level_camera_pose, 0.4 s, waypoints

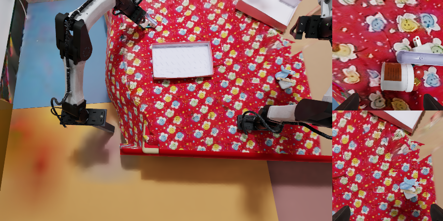R 482 604 416, 1 89 45, 100 1 -4, 94. L -141 822 653, 27 92 28, 75 -1 -66, 72. Camera 917, -1 98 22, 100 1 0
R620651354501589545600501496094 L465705413527592528575499434072

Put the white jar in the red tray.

L467705414529591528573498431071
